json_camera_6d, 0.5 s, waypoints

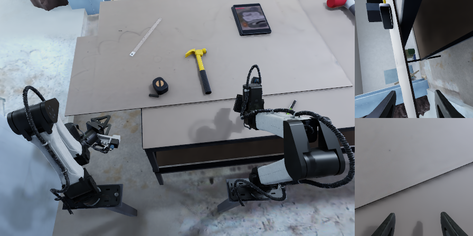R 297 -72 916, 21 -31 93, 96 22 -15, 58. L -302 17 936, 47 -57 67, -17 69 70, 51. Camera 844, -1 -47 -88
{"right": {"position": [0.297, -0.072, 0.916], "rotation": [0.160, -0.926, -0.343, 0.964, 0.221, -0.147], "gripper": 0.058}, "left": {"position": [-0.302, 0.017, 0.936], "rotation": [0.866, 0.444, -0.230, -0.168, 0.691, 0.703], "gripper": 0.051}}

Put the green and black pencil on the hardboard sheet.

{"right": {"position": [0.473, -0.013, 0.908], "rotation": [0.375, -0.825, -0.422, 0.806, 0.516, -0.292], "gripper": 0.048}, "left": {"position": [-0.302, 0.017, 0.936], "rotation": [0.866, 0.444, -0.230, -0.168, 0.691, 0.703], "gripper": 0.052}}
